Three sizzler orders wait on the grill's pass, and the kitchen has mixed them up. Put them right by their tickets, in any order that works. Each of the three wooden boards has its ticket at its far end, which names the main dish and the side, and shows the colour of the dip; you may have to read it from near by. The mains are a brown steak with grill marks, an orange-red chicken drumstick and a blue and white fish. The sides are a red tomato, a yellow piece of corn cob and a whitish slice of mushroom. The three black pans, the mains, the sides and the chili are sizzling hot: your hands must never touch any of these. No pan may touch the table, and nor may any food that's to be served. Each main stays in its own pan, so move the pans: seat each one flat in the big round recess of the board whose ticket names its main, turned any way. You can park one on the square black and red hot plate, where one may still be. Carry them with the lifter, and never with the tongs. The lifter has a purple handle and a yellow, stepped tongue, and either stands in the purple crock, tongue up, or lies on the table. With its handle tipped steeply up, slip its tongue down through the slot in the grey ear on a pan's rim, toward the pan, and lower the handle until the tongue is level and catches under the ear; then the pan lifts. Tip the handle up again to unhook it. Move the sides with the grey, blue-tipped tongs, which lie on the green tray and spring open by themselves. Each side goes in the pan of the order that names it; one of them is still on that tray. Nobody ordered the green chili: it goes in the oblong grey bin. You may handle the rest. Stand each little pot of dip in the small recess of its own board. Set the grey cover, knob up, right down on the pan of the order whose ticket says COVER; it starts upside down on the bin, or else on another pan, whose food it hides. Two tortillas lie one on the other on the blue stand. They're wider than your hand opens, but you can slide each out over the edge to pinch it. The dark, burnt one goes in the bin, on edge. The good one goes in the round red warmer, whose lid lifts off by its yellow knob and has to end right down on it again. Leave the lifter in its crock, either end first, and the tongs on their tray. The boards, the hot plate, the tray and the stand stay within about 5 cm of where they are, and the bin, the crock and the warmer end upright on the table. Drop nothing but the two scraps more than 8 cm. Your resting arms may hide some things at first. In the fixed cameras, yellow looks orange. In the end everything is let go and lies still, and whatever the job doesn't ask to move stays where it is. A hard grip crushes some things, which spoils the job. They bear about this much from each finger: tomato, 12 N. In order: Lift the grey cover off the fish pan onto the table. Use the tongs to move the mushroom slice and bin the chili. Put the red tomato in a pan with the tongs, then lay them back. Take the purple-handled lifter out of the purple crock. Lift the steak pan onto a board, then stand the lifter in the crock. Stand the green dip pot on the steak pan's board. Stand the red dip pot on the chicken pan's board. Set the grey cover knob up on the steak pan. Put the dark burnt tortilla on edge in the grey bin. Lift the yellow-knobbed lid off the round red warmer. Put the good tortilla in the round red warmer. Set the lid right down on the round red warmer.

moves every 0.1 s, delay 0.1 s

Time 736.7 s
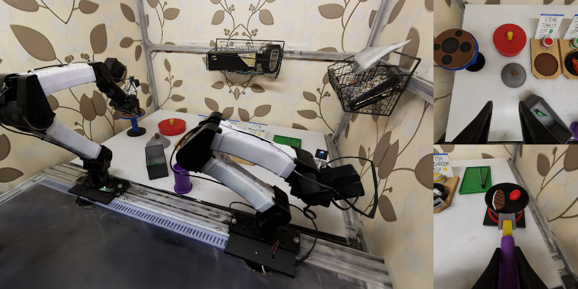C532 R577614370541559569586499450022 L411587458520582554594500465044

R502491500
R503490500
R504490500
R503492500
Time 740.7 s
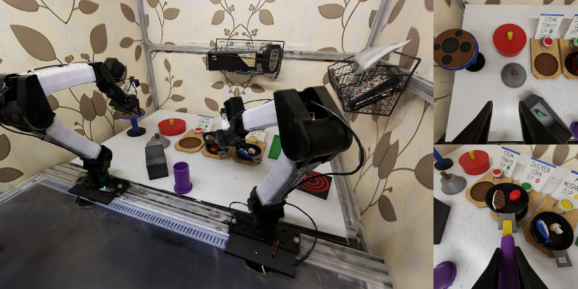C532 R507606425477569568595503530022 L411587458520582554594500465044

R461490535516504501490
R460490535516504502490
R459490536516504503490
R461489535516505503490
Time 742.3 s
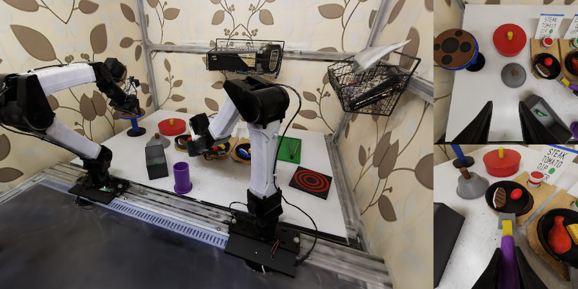C532 R477621437466563570591503541022 L411587458520582554594500465044

R510496507507508499490
R510496507507508499490
R510496506506508499490
R509497506505507498490
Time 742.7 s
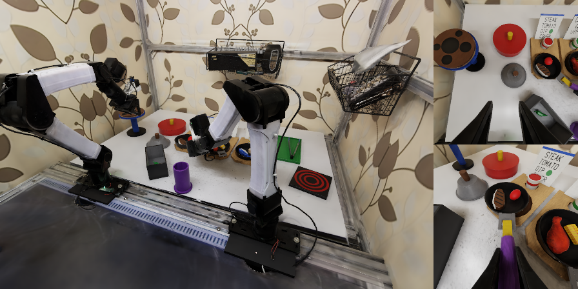C532 R477621437467562572592502540022 L411587458520582554594500465044

R507497505504506499490
R505497505503504499490
R503496504502503500490
R501495503
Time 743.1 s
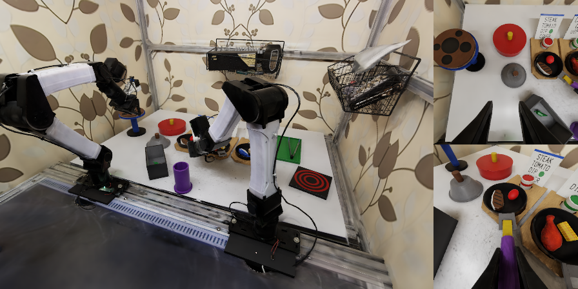C532 R479622438472560575594500535022 L411587458520582554594500465044

R499496502
R498496501
R498496501
R498497501
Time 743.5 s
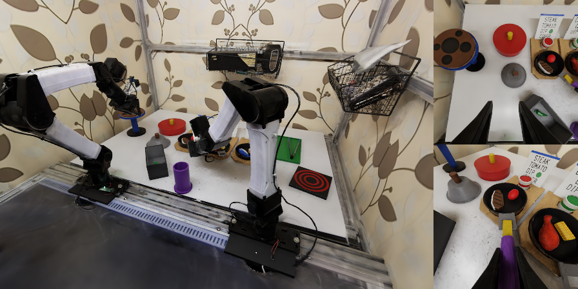C532 R480621438473560576594499534022 L411587458520582554594500465044

R498497501
R498497501
R498497501
R498497501
R498497501
R498497501
R498497501
R498497501
R498497501
R498497501
R499497501
R500498502
R501499502
R502500503
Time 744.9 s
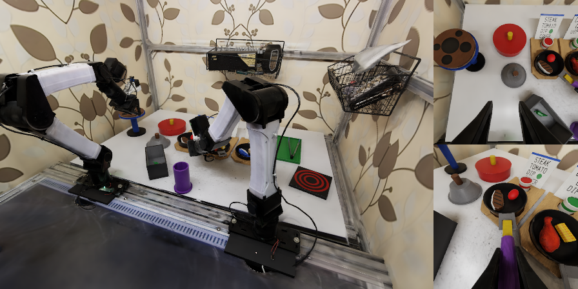C532 R479621439472559576594500534022 L411587458520582554594500465044

R503502503
R503505503
R503507503
R503509503
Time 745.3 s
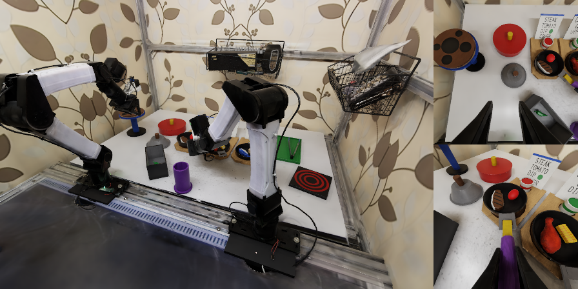C532 R479620439471559576594501535022 L411587458520582554594500465044

R504512503
R504513502
R504512501
R505510501
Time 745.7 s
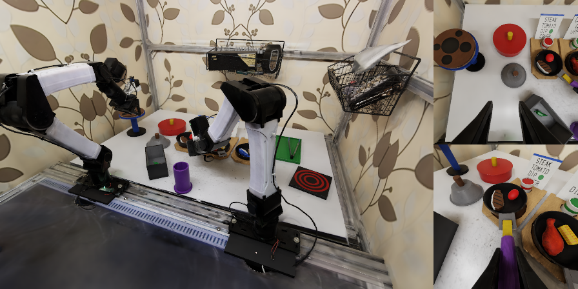C532 R478621439471558576594501535022 L411587458520582554594500465044

R505509500
R506510500
R505510499
R505510499
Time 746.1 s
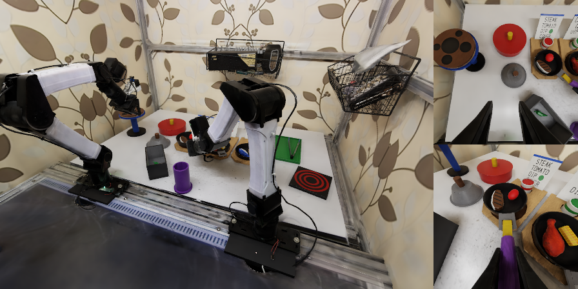C532 R478621440471558576594501535022 L411587458520582554594500465044

R505508498
R504505498
R504504498
R503504498
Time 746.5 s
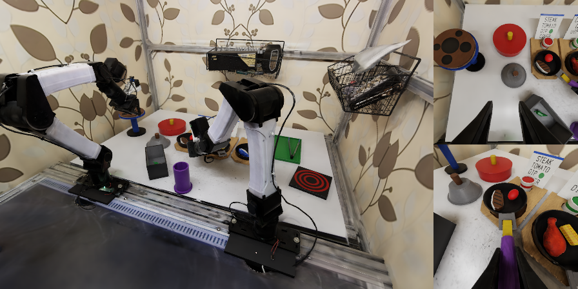C532 R478623440471558576594501535022 L411587458520582554594500465044

R502503498
R502503498
R501503498
R501503498
R501503498
R501502499
R501502499
R501502499
R501502499
R501502499
R501502499
R501502499
R501502499
R501502499
hold
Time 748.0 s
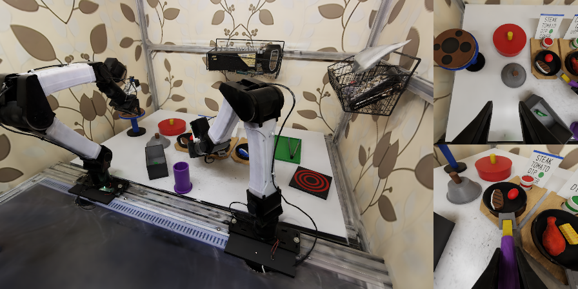C532 R479623439472559576594500535022 L411587458520582554594500465044

hold
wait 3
R501500500
R502500500
R504500501
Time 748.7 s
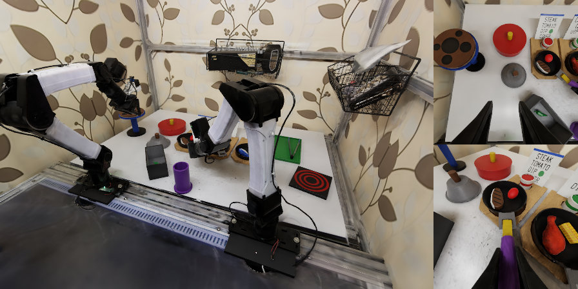C532 R479624439472559576594500535022 L411587458520582554594500465044

R504499501
R504498501
R503498500
R502497500
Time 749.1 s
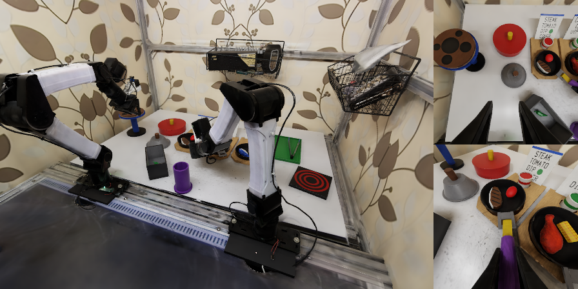C532 R481624439472560575594500535022 L411587458520582554594500465044

R502497500
R502496500
R501496500
R501497500
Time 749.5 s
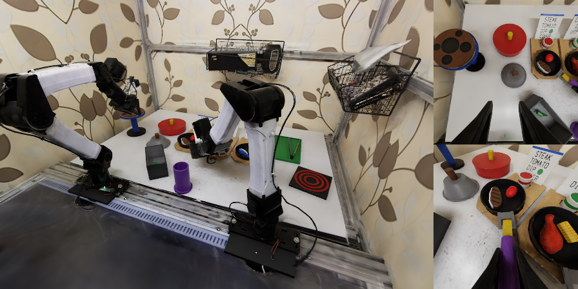C532 R481624439472560575594500535022 L411587458520582554594500465044

R501496500
R501496500
R501497500
R501497500
R500497500
R499498500
hold
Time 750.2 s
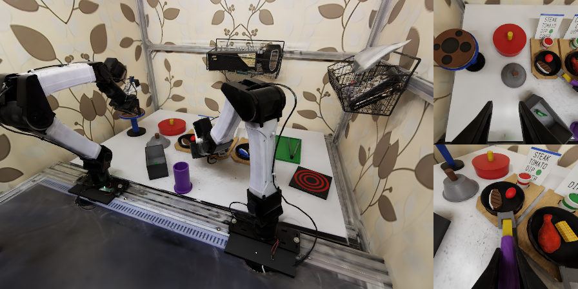C532 R482624439472559575594500535022 L411587458520582554594500465044

R499498501
R499498501
R499498501
hold
R499498501
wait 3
R499498501
R499498501499499499490
R499497501497499498490
R500496501494498498490
R500495502491497496490
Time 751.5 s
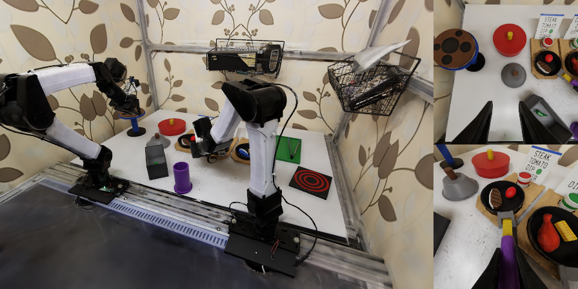C532 R482623439473561574594499535022 L411587458520582554594500465044

R501495501488496495490
R501495501485495494490
R501495499483495494490
R501497497482495493490
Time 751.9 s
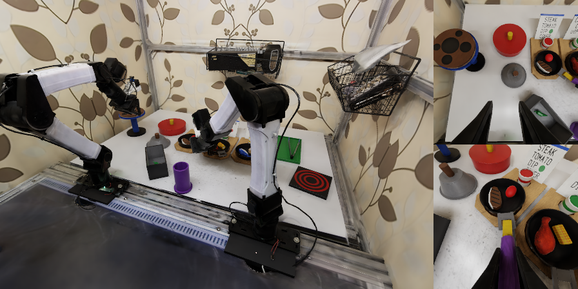C532 R482621441474570567593499537022 L411587458520582554594500465044

R501500495481494493490
R501504494481495492490
R502510493480495492490
R503517492480496491490
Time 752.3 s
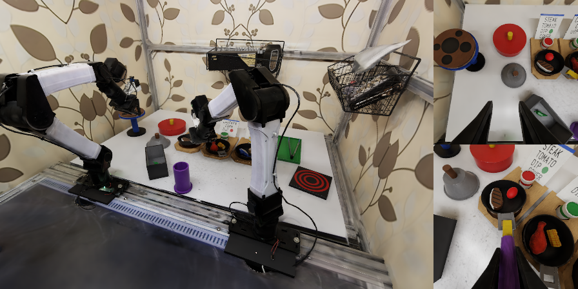C532 R481614443475578557591499541022 L411587458520582554594500465044

R503519492480497492490
R502516492482498492490
R501514493483498493490
R501512494484499493490
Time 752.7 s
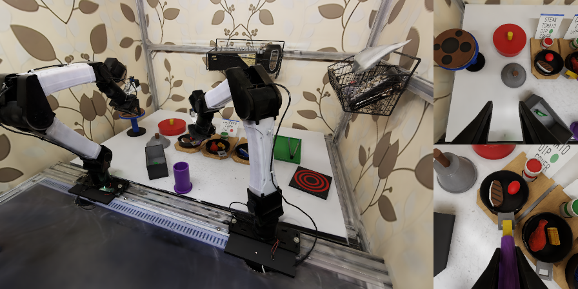C532 R481614444479587545590499543022 L411587458520582554594500465044

R501513494484499494490
R502513495484499494490
R502513495484499494490
R502513495484499493490
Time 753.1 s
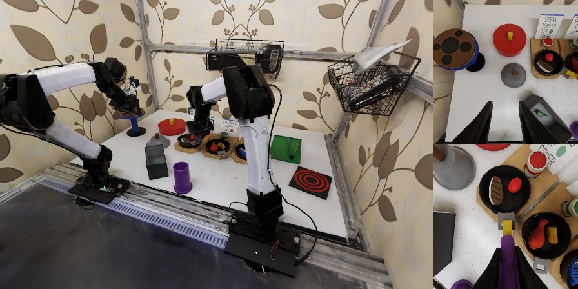C532 R481613445483592536590499543022 L411587458520582554594500465044

R501513494484499493490
R501513495484500493490
R501512495484500494490
R501512495485500494490
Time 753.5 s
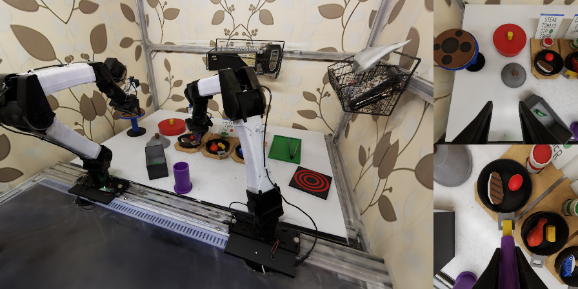C532 R480612446488595528590499544022 L411587458520582554594500465044

R501513495486500495490
R501513494487500495490
R501514494488500496490
R502515494489500496490
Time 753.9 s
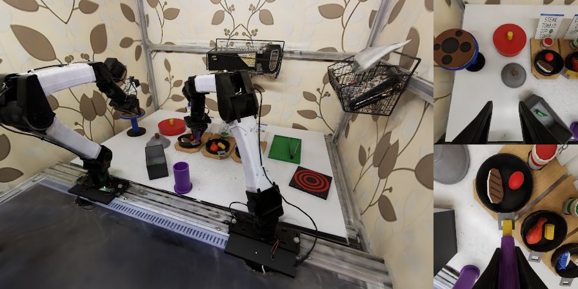C532 R479610447492598519590499544022 L411587458520582554594500465044

R502515493490500497490
R502516493492500498490
R502516493492500498490
R502516493493500498490
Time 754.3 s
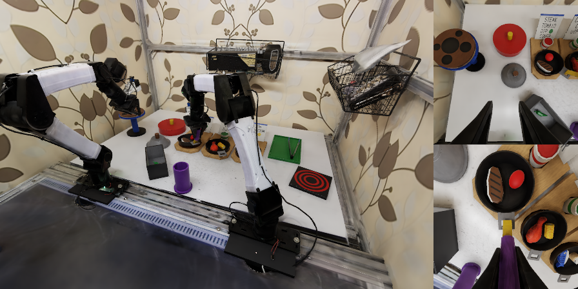C532 R479610448494598516590499544022 L411587458520582554594500465044

R502516493493500498490
R502514494494500498490
R501509496496500499490
R501503498
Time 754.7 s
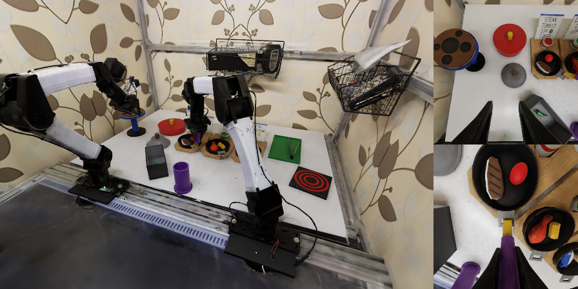C532 R480614446495599511590500544022 L411587458520582554594500465044

hold
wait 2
R500497500
R500494500
R500485499502500501490
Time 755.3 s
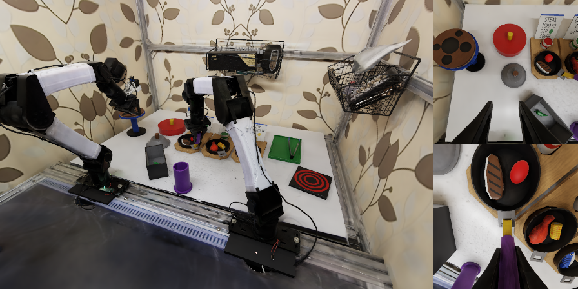C532 R480614446495599510590500544022 L411587458520582554594500465044

R501477497503500501490
R501478496502500501490
R501477496501500501490
R501473496
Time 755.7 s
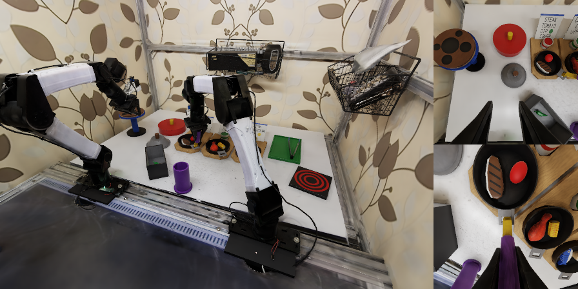C532 R480612446495599510590500544022 L411587458520582554594500465044

R501471496501500500490
R501463486501498500490
R500457476502496500490
R500460453500491499490
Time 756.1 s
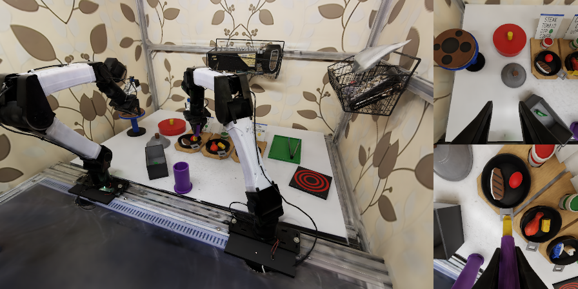C532 R480604446494599512590500544022 L411587458520582554594500465044

R497458436500486499490
R494459421500481498490
R492464418499479498490
R494471419498480498490
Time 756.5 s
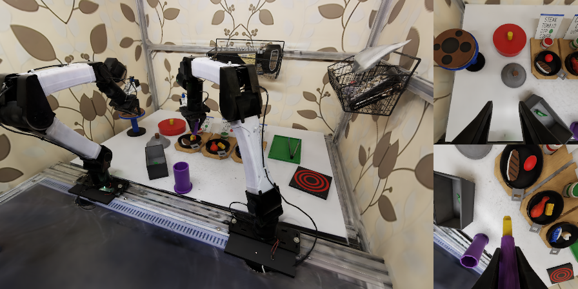C532 R479592428494599510583500555022 L411587458520582554594500465044

R496475420497480497490
R498478420497481497490
R499478421497481497490
R501492436496485496490
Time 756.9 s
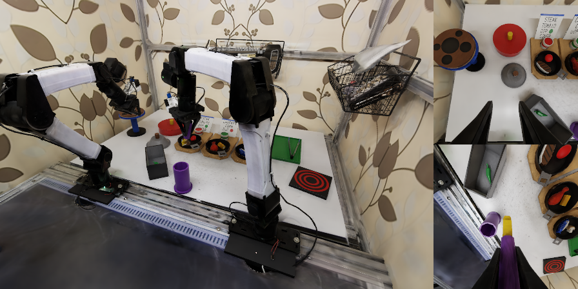C532 R475584404493600507569499572022 L411587458520582554594500465044

R502507452495490494490
R503519473494495492490
R502523486494498491490
R501518493495500493490
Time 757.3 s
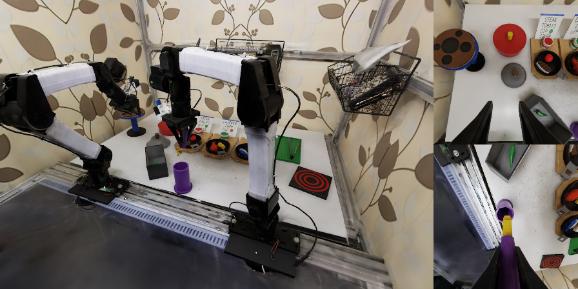C532 R474584390497600503560500580022 L411587458520582554594500465044

R501517495495501493490
R502513494496500495490
R503508494498500496490
R503505493498500497490
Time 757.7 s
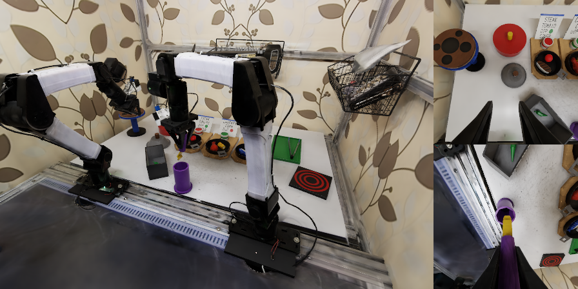C532 R474587390501600500560500580022 L411587458520582554594500465044

R504505493498500497490
R504505493498500497490
R503505493498500497490
R503505494498500497490
R503503496
R503502498
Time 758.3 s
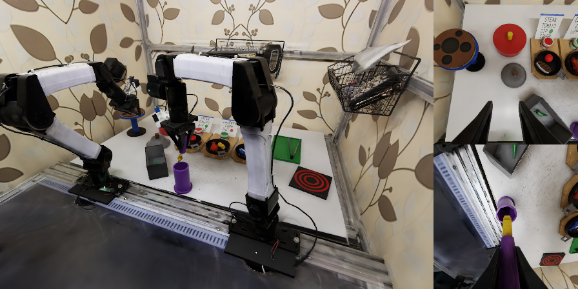C532 R474588389502600499559500581022 L411587458520582554594500465044

R502501499
hold
hold
hold
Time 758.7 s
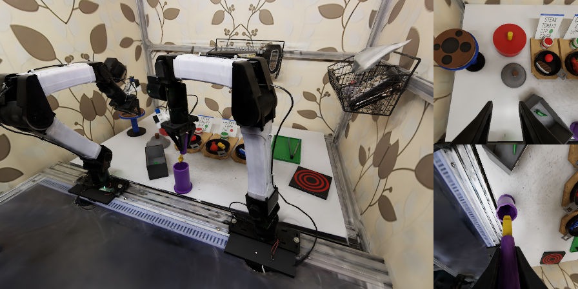C532 R475588389503600498560500580022 L411587458520582554594500465044

hold
R499502501
R499504501
R498509502499500498490
R496512503498500497490
R494516504498500496490
R493518504498500497490
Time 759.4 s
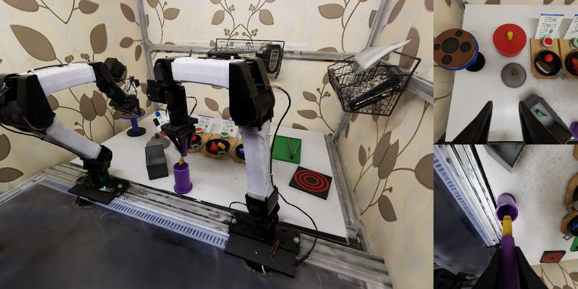C532 R475591389507600495560500580022 L411587458520582554594500465044

R493519504499500497490
R494520504499500498490
R494521504
R494521505500500499490
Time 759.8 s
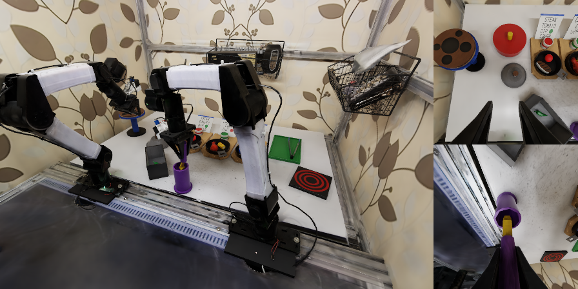C532 R474597389512599492560500580022 L411587458520582554594500465044

R493519506
R492518507
R492518507
R492516507
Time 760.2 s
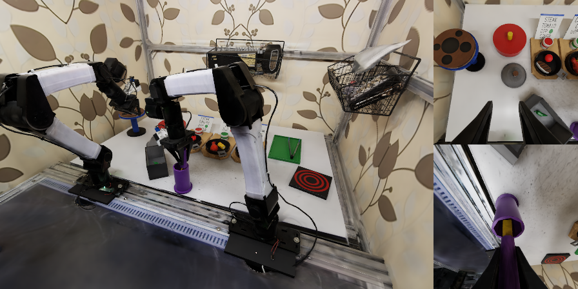C532 R473604389513599490560500580022 L411587458520582554594500465044

R492514507
R492515507
R492516507
R492517507
R492517507
R492517507
R492517507
R492517507
R492517507
R492516507
R492517507
R492516507
R492517507
R492517507
R492517507
R492516507
R492517507
R492517507502500501514
R492517507502500501510
